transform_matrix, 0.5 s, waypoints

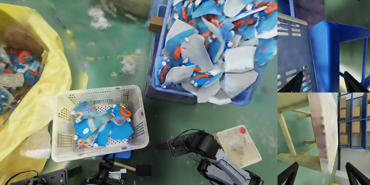R -180 -651 304, 16 -93 -34, -12 -36 93, 94. L 29 46 408, 63 -54 -56, -53 22 -82, 81. Camera 52 -1 1304, 33 -20 -92, -25 -96 12
right matrix: 0.980 -0.117 0.160 -0.180 0.109 -0.359 -0.927 -0.651 0.166 0.926 -0.339 0.304; gripper: 0.094
left matrix: -0.564 -0.534 0.630 0.029 -0.812 0.221 -0.540 0.046 0.149 -0.816 -0.558 0.408; gripper: 0.081

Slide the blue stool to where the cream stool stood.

right gripper: 0.095
left matrix: -0.590 -0.663 0.461 -0.011 -0.768 0.286 -0.573 0.045 0.247 -0.692 -0.678 0.414
